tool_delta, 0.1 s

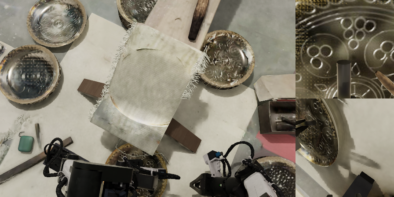R 165 904 -104, -61 79 -6, 78 59 -22, 22. L -29 1000 -66, 23 97 2, 4 1 -100, 11. Camera 1039, 0 98 22, 100 0 0

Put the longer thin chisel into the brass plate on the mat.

R500500500500500500501 L503501501500501501489
